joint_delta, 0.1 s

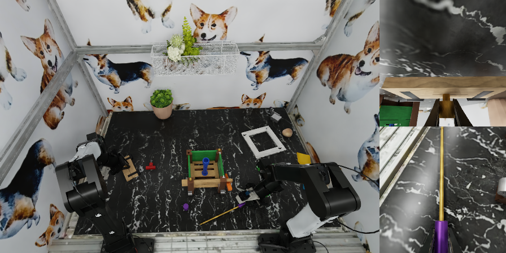R joints 9 92 34 -42 -43 -106, 154 -167 14, -24 64 -72, 94 35 0, 16. L joints 23 104 67 -49 29 -98, 337 356 65, 24 -42 -87, 87 49 1, 17. Camera -130 61 891, 64 -1 -76, -3 -100 -1

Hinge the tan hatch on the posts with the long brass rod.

R500480510471504502484 L500500500500500500483
